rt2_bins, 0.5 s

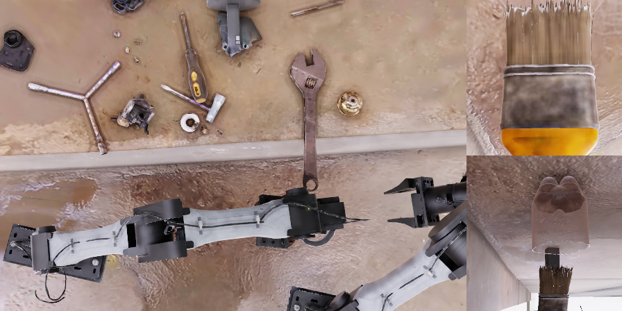R 250 -376 207, -24 71 -66, -95 -31 0, 57. L 152 -107 238, -4 24 -97, -99 -14 1, 19. Camera 74 -63 1467, 17 4 -99, 21 -98 0

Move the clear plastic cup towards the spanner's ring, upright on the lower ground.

0 128 128 128 128 128 128 95 123 121 82 132 128 128 255
